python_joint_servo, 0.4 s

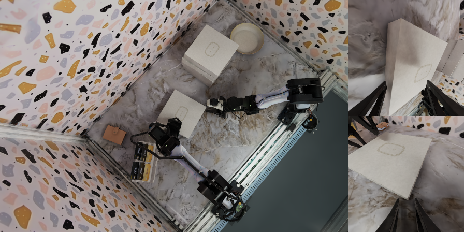R joints 40 113 44 35 4 6, 362 -12 21, 68 49 -55, 55 -83 -5, 31. L joints -4 121 89 -42 32 -31, 443 178 58, 19 -56 -81, 31 -75 59, 79. Camera 367 282 1164, 10 -13 -99, -79 -62 0
right.servo_j([0.706, 1.965, 0.764, 0.605, 0.063, 0.113])
right.gripper.move(0.031)
left.servo_j([-0.071, 2.114, 1.547, -0.731, 0.561, -0.544])
left.gripper.move(0.079)

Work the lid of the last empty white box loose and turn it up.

right.gripper.move(0.030)
left.servo_j([-0.075, 2.123, 1.545, -0.721, 0.524, -0.550])
left.gripper.move(0.080)
